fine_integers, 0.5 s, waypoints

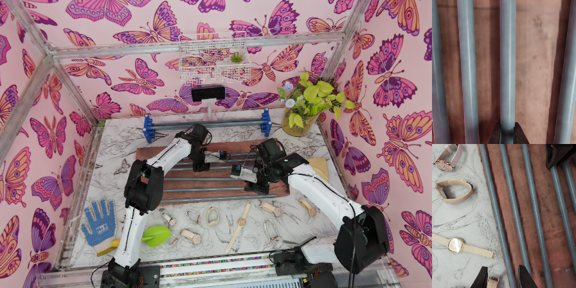R 256 -134 142, 15 46 -87, 97 -24 4, 29. L 409 9 19, 0 -33 -94, -100 4 -2, 12. Camera -97 1 943, 56 -4 -83, -8 -100 -1
25634,-13432,14175,-21959,-17309,-6100,2930,40911,931,1918,20023,-20799,3595,1222

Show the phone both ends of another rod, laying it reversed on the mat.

27722,-13725,10192,-21379,-18837,-5283,2994,40704,1003,3089,20017,-20695,3513,2504
